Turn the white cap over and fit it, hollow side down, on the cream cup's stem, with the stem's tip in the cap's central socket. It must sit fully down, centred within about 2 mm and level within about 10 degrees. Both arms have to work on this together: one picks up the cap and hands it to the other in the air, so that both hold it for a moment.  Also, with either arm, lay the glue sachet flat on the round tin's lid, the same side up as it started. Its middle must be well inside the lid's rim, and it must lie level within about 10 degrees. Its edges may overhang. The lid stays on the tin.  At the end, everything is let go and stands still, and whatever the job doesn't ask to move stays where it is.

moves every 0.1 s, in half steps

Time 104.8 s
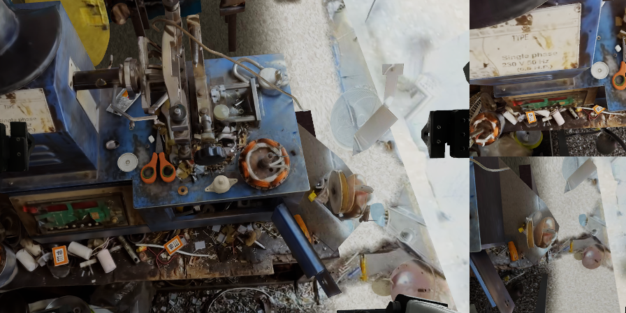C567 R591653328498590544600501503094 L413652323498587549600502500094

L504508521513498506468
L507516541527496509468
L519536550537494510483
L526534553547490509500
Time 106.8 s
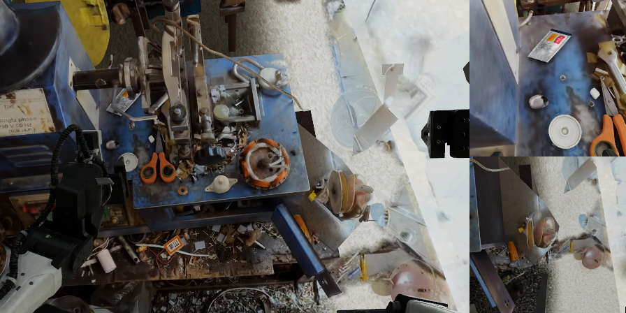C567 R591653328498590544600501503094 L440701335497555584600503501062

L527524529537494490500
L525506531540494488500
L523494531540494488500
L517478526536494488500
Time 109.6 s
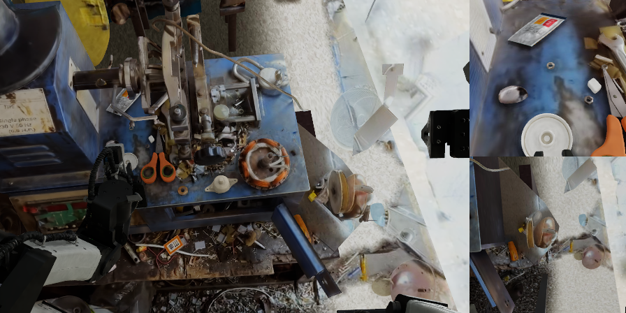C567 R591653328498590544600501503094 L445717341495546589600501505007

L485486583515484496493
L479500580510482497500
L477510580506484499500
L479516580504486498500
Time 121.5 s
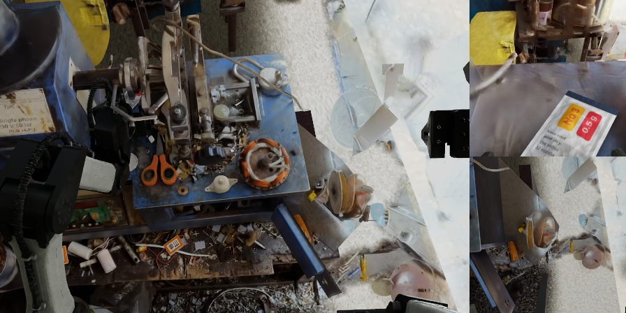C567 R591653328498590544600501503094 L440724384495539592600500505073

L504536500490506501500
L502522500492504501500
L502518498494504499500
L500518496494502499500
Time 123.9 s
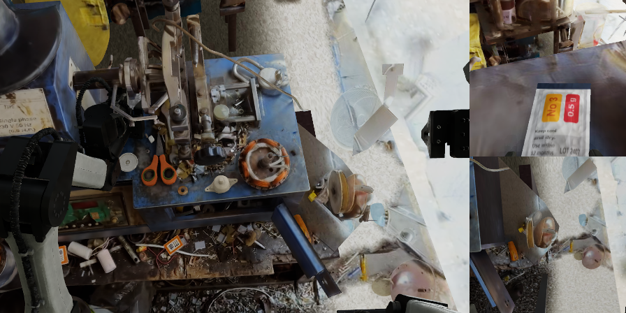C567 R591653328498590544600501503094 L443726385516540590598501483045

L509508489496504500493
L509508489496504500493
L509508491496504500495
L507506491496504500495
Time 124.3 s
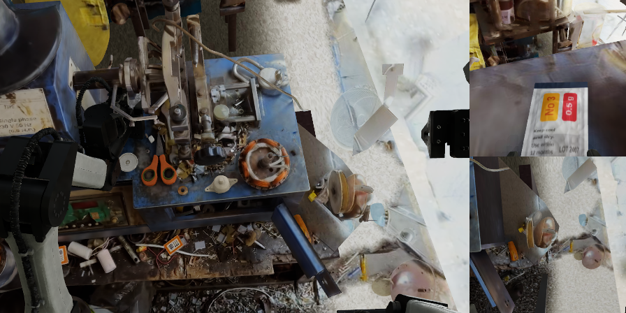C567 R591653328498590544600501503094 L443726385516540590598501482043

L507498491496502500506
L505488491
L505486491
L505486492
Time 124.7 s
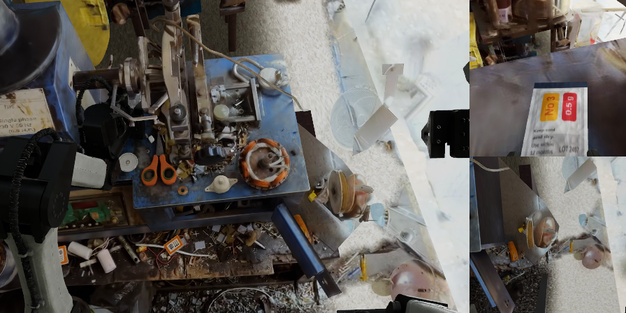C567 R591653328498590544600501503094 L444726385517541589598500481043

L503486490
L501486488
L493486477500492502500
L481488468497484506500
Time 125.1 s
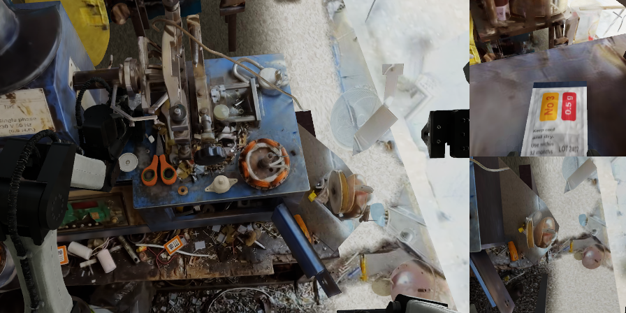C567 R591653328498590544600501503094 L445726383518542589598500480043

L478484459497480506500
L474480459497476506500
L472478467499474506500
L475476475502476504500
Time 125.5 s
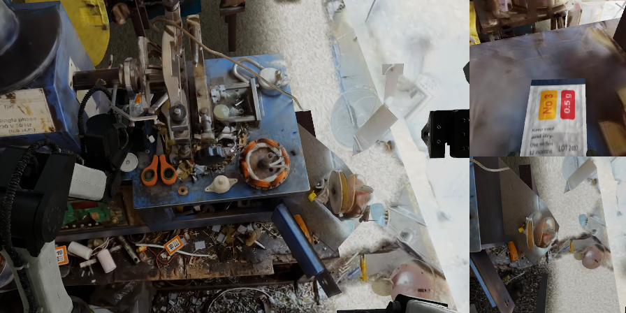C567 R591653328498590544600501503094 L445726376515546588598501483042

L478474483504480502500
L481472486504482500500
L483470488506484501500
L487468489506484499500
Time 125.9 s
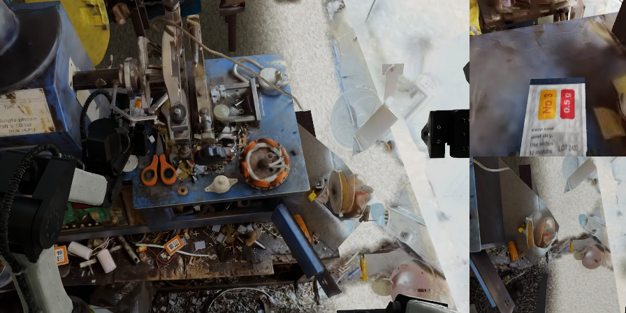C567 R591653328498590544600501503094 L445726374514547587599500484042

L489466489506486499500
L487464492506486499500
L484466498508486499500
L483466504510486501500
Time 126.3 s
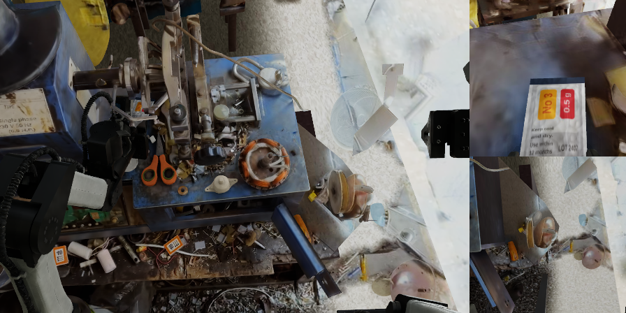C567 R591653328498590544600501503094 L446726371514548586599499485042

L483466506510486501500
L483466506510486501500
L483466506510488501500
L483466508510488501500
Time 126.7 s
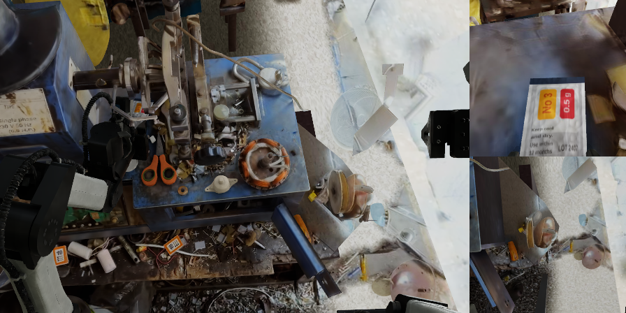C567 R591653328498590544600501503094 L446726371512549586599499486042

L485466510512490501500
L489468513512494501500
L494470513512496499500
L498472514510500499500
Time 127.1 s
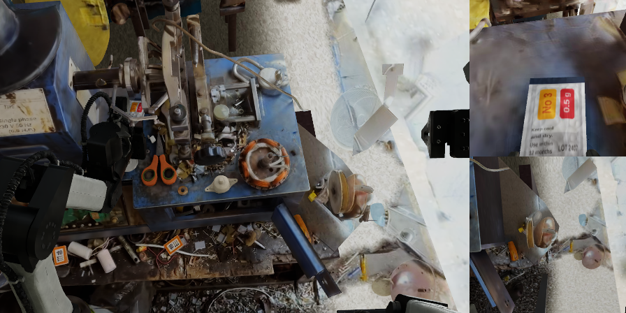C567 R591653328498590544600501503094 L444725370508549587600500491042

L501476512510500499500
L503480510508500499500
L505484511508502499500
L501488508
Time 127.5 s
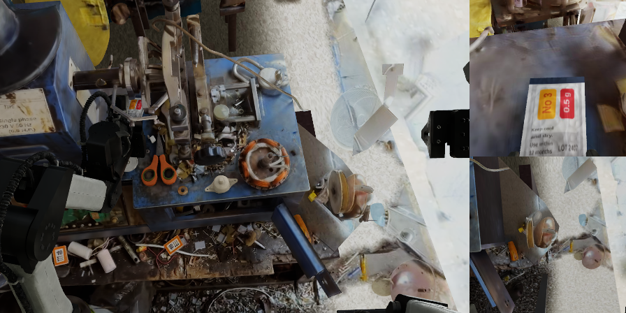C567 R591653328498590544600501503094 L444723371508546588600500491042

L501490506
L504496504
L504498502
L504500502
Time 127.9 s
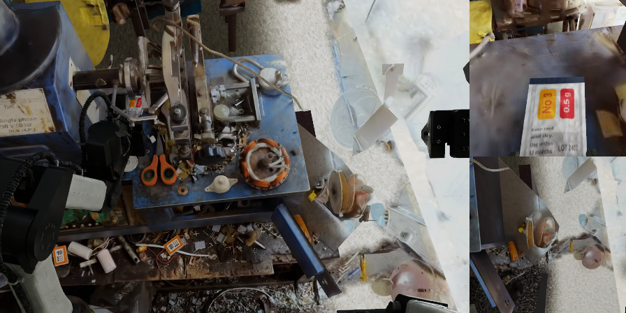C567 R591653328498590544600501503094 L444722372508545589600500491042

hold
L504500500
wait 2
R480500500503488506472 L498490482502498500500
R460502500504474515472 L494482461
R442504498506460519485 L492480431
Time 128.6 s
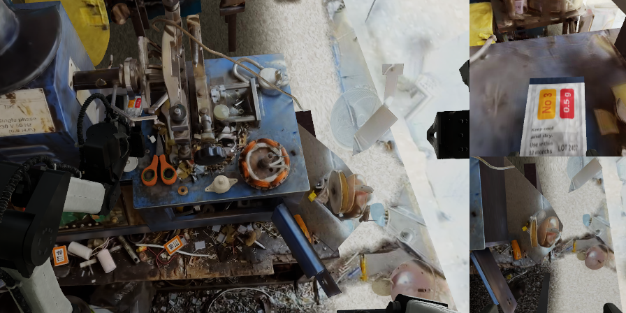C567 R589654328494590543600504507067 L444719369508544590600500491042

R432502494510450519500 L494486411
R424500492512446519500 L505494404498504500500
R423494489516444520500 L511496405496506500500
R437486491516454516500 L506500432
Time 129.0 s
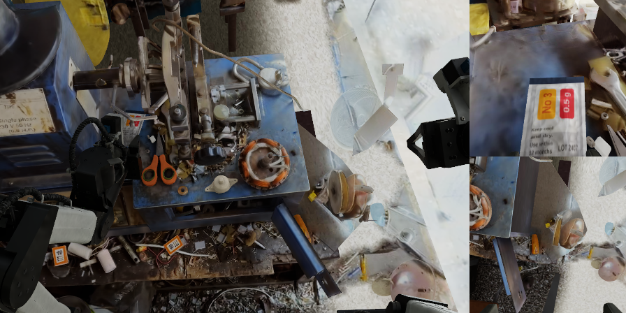C567 R581657327477588541595512527067 L445716356512543590599500487042

R440484493516458516500 L514498433496508500500
R443486492516460516500 L520504426492512499500
R439488491514458516500 L529508407490518499500
R449486492515464514500 L522514426488514499500
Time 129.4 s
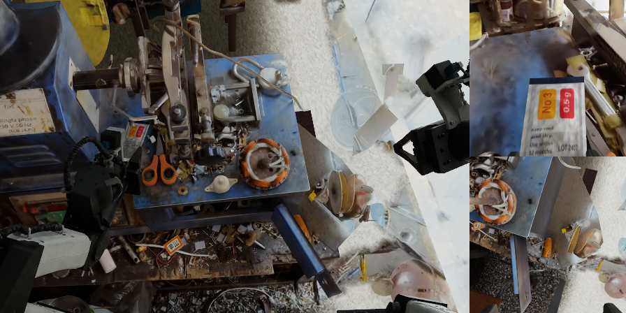C567 R575657326465585539589517542067 L448710346517539591598499482042

R451486490515466514500 L525526424484520500500
R451492488513464513500 L532536415478524502500
R445494486513462513500 L542538398476530501500
R453490489513468513500 L533536417478526502500
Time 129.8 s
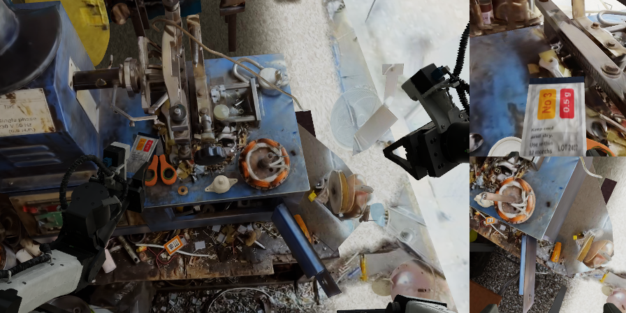C567 R570658325457583536582519554067 L454707337528538588596497471042

R453490489513466513500 L535540419477528504500
R451490488512464515500 L540546414475530505500
R445494486512460515500 L547544405477534506500
R441498485512458517500 L551536405479536506500
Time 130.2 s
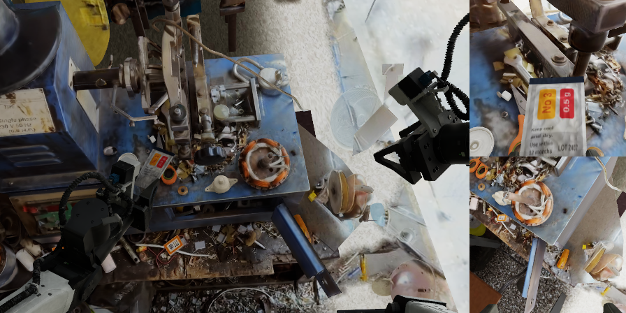C567 R565658324449580532573520566067 L461704327541538583590496457042

R439500485510456519500 L552536409479536508500
R445500486510458517500 L550542417479534510500
R445500488510458519500 L549540419479534512500
R443504486508458519500 L547536421479534512500
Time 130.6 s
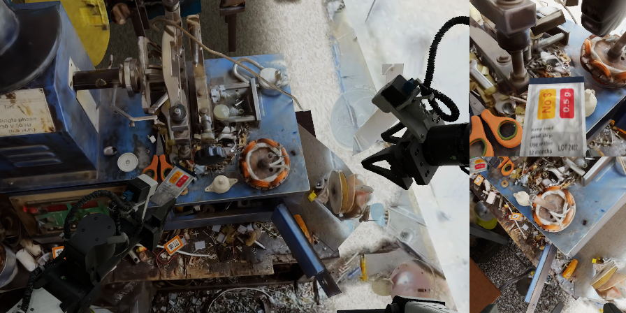C567 R559659323440576526559520578067 L471702317555538574581495442042

R445504486506460519500 L546528427483534510500
R445504486506460519500 L548508435487534509500
R447504484506462521500 L551494441489534507500
R446506482504460521500 L557474444494534503500
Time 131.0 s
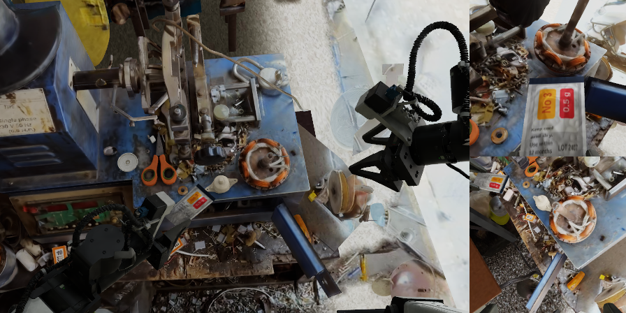C567 R554660322434573519546520586067 L478701309565541564571494430042

R458502483502470518500 L541480458494526503500
R458500483502470518500 L538478462496524504500
R454502481502468518500 L540472464496524504500
R448504478502464520500 L549458459498526502500
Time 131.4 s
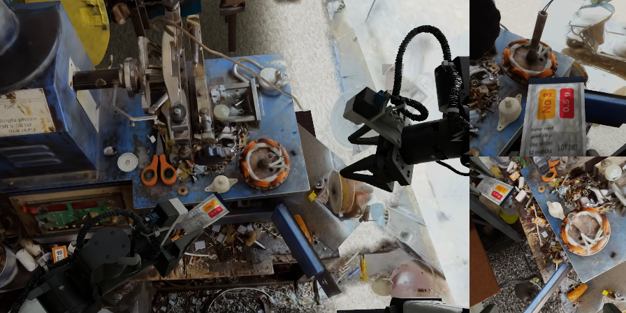C567 R549661321428569510531519593067 L486692303575538554561494421042

R442508475502458522500 L550442463502524498500
R439508473503454525500 L548440469506522499500
R448504476502462522500 L530464479502514500500
R447504470500460522500 L515490488500508504500
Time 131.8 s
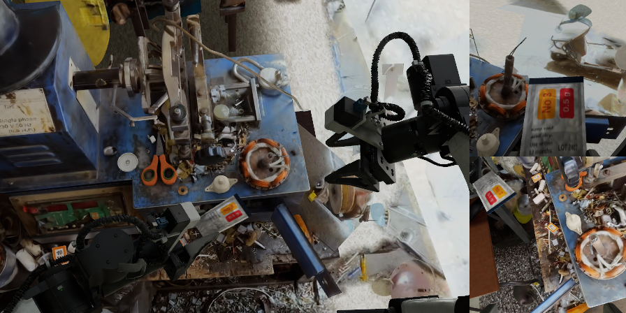C567 R542664320424565499512516598067 L493681299582530549552496415042

R443504467499458524500 L505516494495504508500
R432508462499452526500 L502520496495504509500
R430508458499450528500 L502520496495504509500
R428510458501448526500 L502520496493504509500
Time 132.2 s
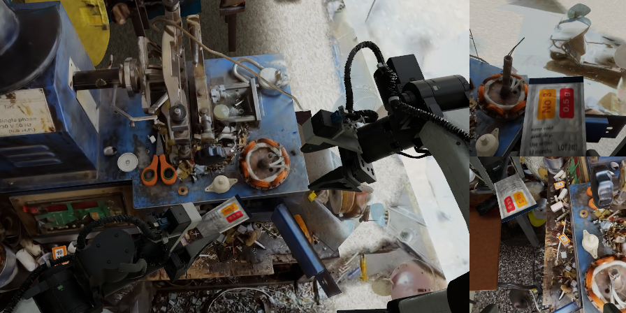C567 R534667319422560486492513599067 L494681299582531548552496414042

R428510460503448527500 L502516496495504508500
R427512466505454525500 L502508496
R435506473507464523500 L502502498
R442500479510472521500
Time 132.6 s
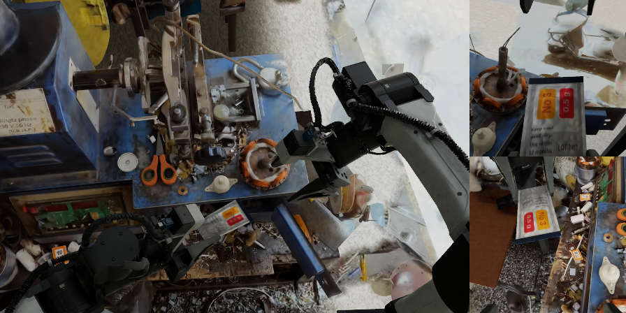C567 R523673314424556468466506594067 L494683298582535546550496414042

R449498488512480519500
R458500493506484517500
R469500488497492512500
R476502481489496509500
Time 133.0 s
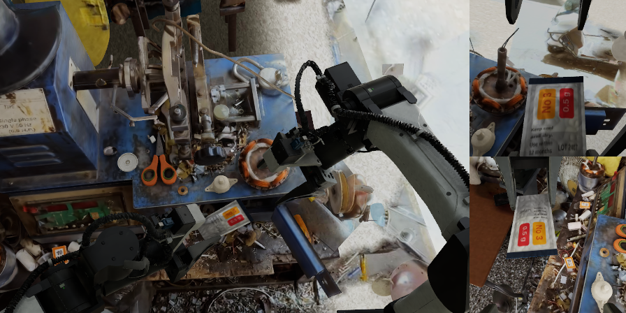C567 R518674314424556467459498591067 L494683298582535546550496414042

R479500475485498506500
R481500470481498506500
R483496470481500504500
R483494470479502504500
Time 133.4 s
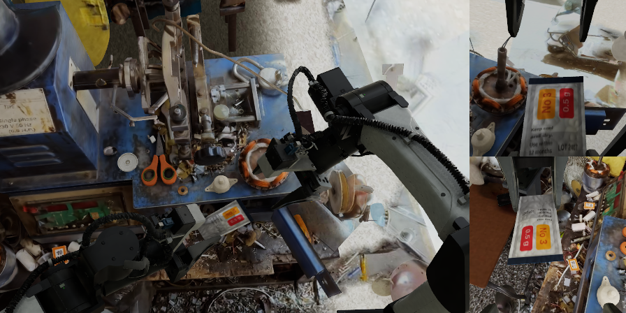C567 R516676312425556464458501591067 L494683298582535546550496414042

R485492470481502504500
R489488475483502506500
R490482479487502507500
R492480481489502507500
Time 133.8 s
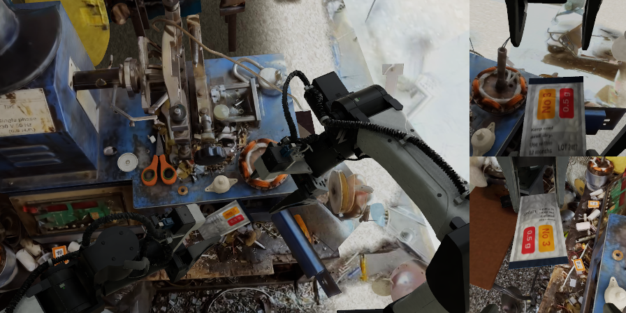C567 R515678311425556463458504591067 L494683298582535546550496414042

R492478481489500509500
R492478479489500509500
R492478479489500509500
R496480479489500507500
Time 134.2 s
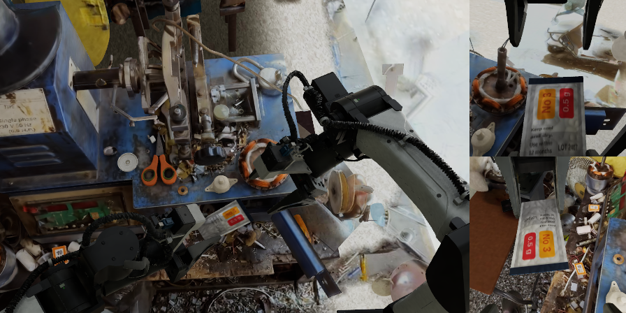C567 R515677310424553463459505591067 L494683298582535546550496414042

R498484484494500503500
R501488488
R503494490
R503500492
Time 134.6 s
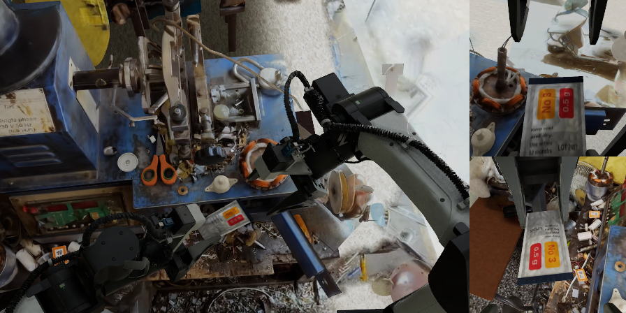C567 R514675309423551462459505591067 L494683298582535546550496414042

R502504496
R502504498
hold
hold
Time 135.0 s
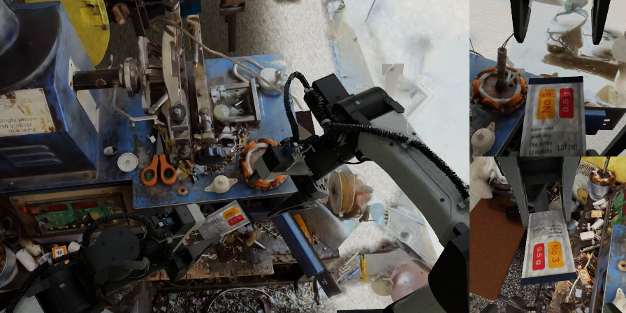C567 R514675309423551461459507591067 L494683298582535546550496414042

hold
hold
R479508508511500507500
R460512512521498512500
R458510515523500515500
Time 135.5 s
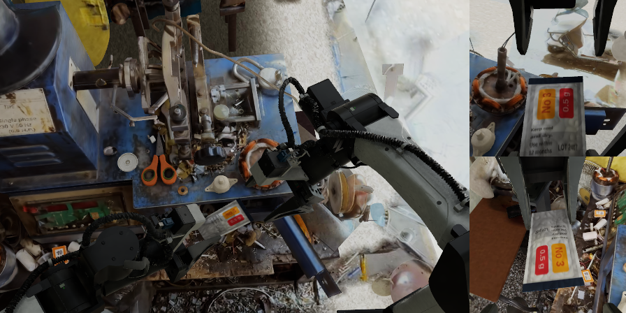C567 R513677307424551460458507590067 L494683298582535546550496414042

R460504516521500512500
R466504512513504510500
R467506506509502507500
R471506505508502505500
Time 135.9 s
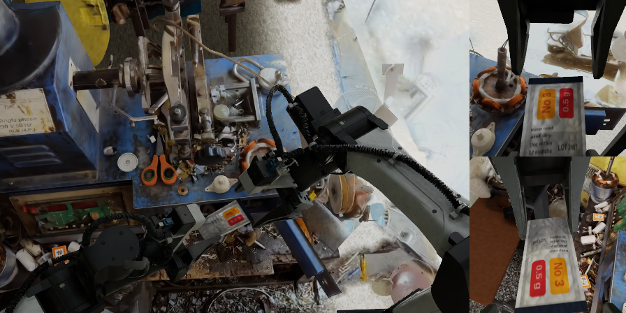C567 R508680305423551461457505590067 L494683298582535546550496414042

R477500506508502505500
R483500506506504503500
R486500502504504502500
R486500502504502502500
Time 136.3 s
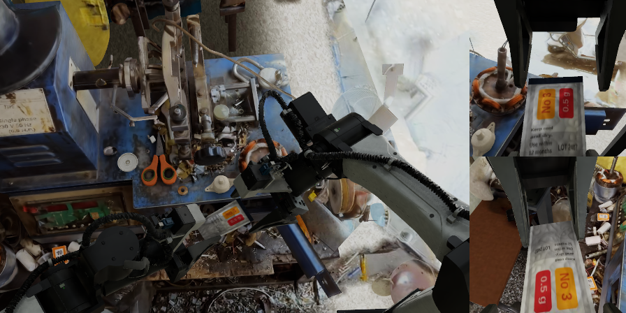C567 R507680303424550460458508590067 L494683298582535546550496414042

R486502502504502502500
R489498507506502503500
R491498511508502505500
R490494515511502505495
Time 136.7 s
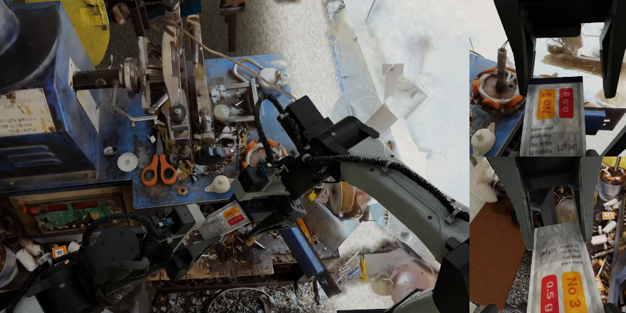C567 R506681302424550458458512590067 L494683298582535546550496413042

R490494515511500507495
R492494513511500505493
R492494513511500505493
R495494511509500505493
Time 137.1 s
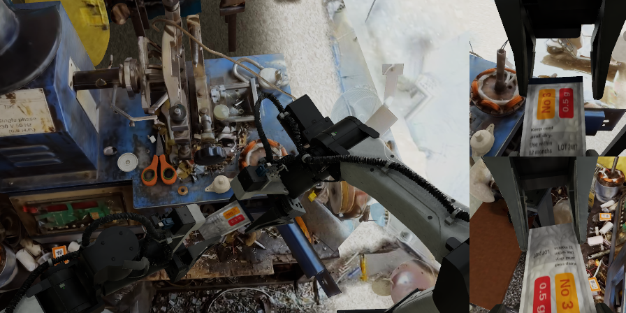C567 R506681302424550460458510590057 L494683298582534545550496413042

R495496508508500505493
R497496506506500503493
R498498504504500500493 L498504500
R500500502502500500493 L498504500
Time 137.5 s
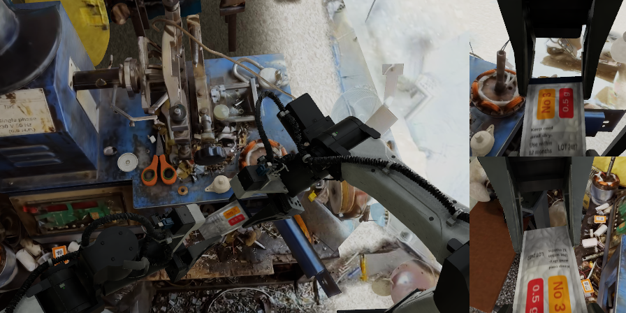C567 R505681303423550461458506591047 L494682298582534545550496413042

R500500500500500500493 L498504498
R500500500500500500493 L498504498
R500500500500500498495 L498504498
R502500500500500498506 L498504500
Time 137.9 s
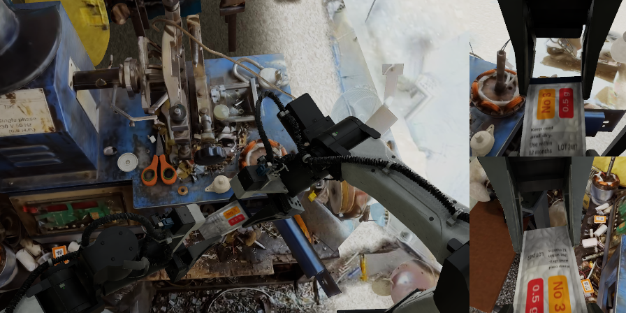C567 R505681303423550461458506591047 L494682298582534545550496413042

R500500500 L498504500
L498504500
L498504500
L498504500
L498504498
L498504498
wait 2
L498502500498498500516
L498502500498498500516
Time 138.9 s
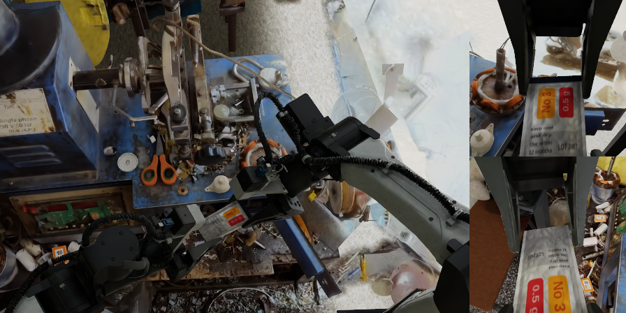C567 R505681303423551461458506591047 L494683298582535545549496413048

L500502500500498500510
L500498502
hold
hold
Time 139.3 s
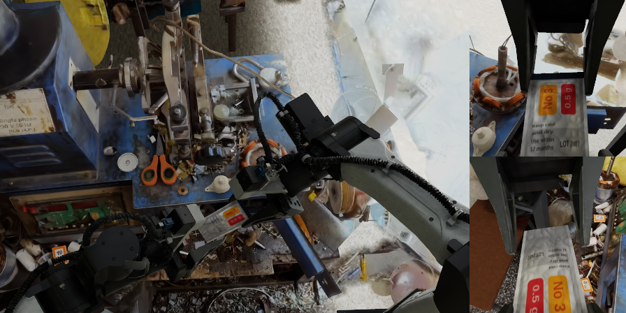C567 R505681303423551461458505591047 L494683298581535546550496414057

R519492496490500499500 L478510483493500505500
R535484490480502496500 L455522469489502513500
R540482488478502496500 L448530464486502517500
R545484515486506500500 L444530480486494515500
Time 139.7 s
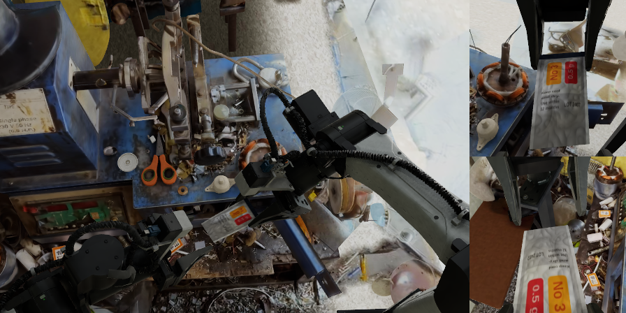C567 R508679303424552460460511591047 L490681295581535546551496414057

R546486541495508508500 L439528501486484515500
R547486564503510512500 L436516513491476511500
R534496552501506512500 L451510511493480507500
R532508552495506509500 L460510520493478505500
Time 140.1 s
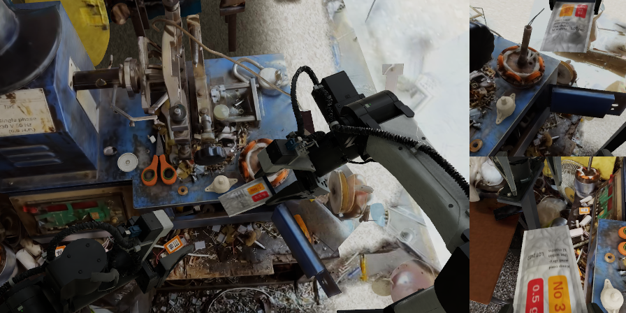C567 R516675313420551468466505594047 L480683295575539552559495419057

R534512554493510509500 L462512530491474507500
R543510569493514511500 L459512540489470507500
R536510558493512511500 L466508534491474505500
R532514560493510511500 L468506535492474503500
